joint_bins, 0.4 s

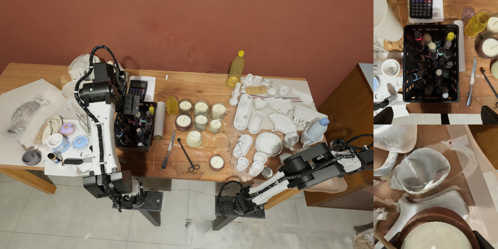R joints -70 109 77 -42 -19 -46, 191 -587 73, 40 -13 -91, -36 -93 -2, 72. L joints 13 77 99 -84 6 11, 276 265 314, 47 0 -88, 0 -100 0, 94. Camera -191 6 968, 52 2 -85, 6 -100 1

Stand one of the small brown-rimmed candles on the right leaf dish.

126 135 122 141 126 124 182 128 128 128 128 128 128 255
